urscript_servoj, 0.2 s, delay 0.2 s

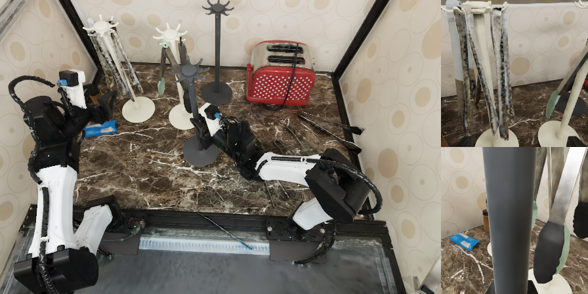R joints 51 86 37 47 1 -1, 286 43 227, 64 77 -4, 77 -64 0, 19. L joints 18 43 43 -9 32 5, 301 310 322, 96 -25 -14, -25 -97 1, 72. Camera -158 -40 862, 48 0 -88, 4 -100 2
servoj([0.8873, 1.5044, 0.6443, 0.8268, 0.0101, -0.0113]) # right
rq_move(203) # right
servoj([0.3086, 0.7574, 0.7548, -0.1603, 0.5561, 0.0935]) # left
rq_move(52) # left

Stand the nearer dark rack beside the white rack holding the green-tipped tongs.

servoj([0.8887, 1.5971, 0.5861, 1.1258, 0.0088, -0.0097]) # right
rq_move(255) # right
